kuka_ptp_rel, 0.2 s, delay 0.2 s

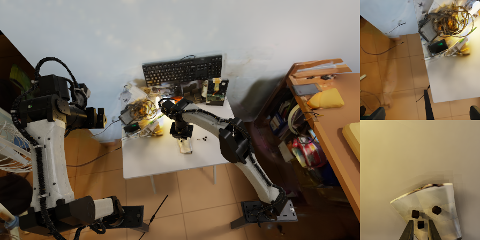R joints 45 142 126 -74 0 59, 339 33 26, 0 0 -100, -24 -97 0, 17. L joints 13 77 98 -84 7 11, 275 355 301, 47 -1 -88, 1 -100 2, 94. Camera -106 37 848, 56 0 -83, -3 -100 -2

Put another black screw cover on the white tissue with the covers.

R: PTP_REL {A1 -2.57, A2 -4.98, A3 -7.21, A4 2.19, A5 0.10, A6 2.11}
R: GRIP(23.5)
